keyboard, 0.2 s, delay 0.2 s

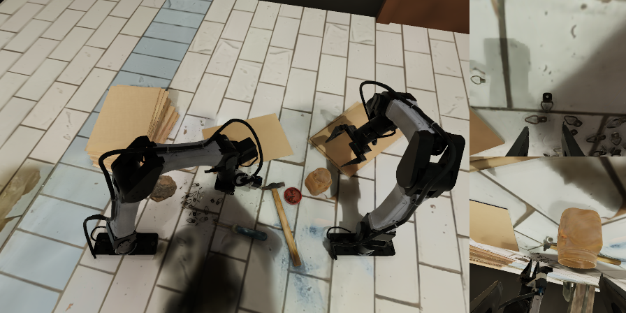R 342 791 474, -58 80 -12, 45 19 -88, 91. L -24 883 389, 4 100 -3, -16 -3 -99, 30. Camera 932, 0 86 50, 100 0 0

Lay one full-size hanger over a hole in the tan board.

L> a1 f3 s1
